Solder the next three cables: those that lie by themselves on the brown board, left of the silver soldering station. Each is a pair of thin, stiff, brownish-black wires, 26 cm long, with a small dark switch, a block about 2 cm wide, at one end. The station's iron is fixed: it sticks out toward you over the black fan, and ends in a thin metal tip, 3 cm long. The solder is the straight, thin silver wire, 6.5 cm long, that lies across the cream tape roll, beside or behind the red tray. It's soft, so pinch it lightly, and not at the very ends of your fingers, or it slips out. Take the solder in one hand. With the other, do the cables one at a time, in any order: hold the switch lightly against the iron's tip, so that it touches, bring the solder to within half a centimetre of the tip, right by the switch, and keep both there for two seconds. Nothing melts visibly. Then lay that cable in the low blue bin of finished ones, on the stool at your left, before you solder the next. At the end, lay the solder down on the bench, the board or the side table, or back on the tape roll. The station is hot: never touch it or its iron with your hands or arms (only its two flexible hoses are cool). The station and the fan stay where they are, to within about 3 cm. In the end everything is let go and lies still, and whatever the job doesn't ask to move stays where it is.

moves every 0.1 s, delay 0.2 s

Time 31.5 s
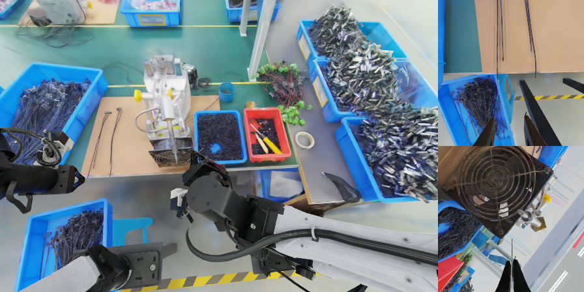C562 R489602301456535583438421500002 L408622288500597524600499504030

L506496543503495500500
L505497543503495500500
L503498544502496501500
L501499544502496501500
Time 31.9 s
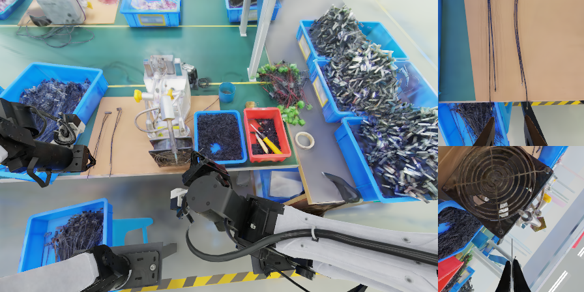C562 R489602301456535583438421500002 L410623302500597525600499505030

L500499545502496501500
L500498542502497501500
L501497530502497501500
L501496526503497501500
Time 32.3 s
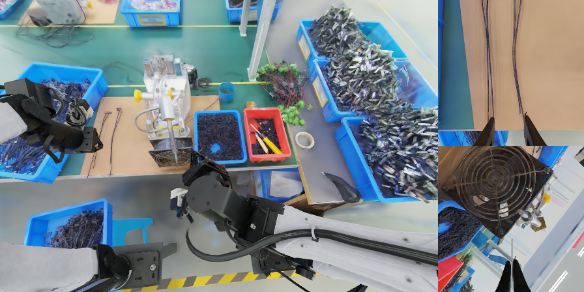C562 R489602301456535583438421500002 L410625316499597525600499507030

L501496524503498501500
L501496525503498500500
L502497521
L503496517
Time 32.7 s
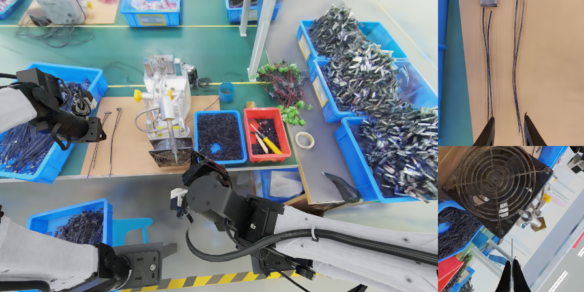C562 R489602301456535583438421500002 L410626323499597526600499508030

L503495515
L503495514
L503495514
L504496513
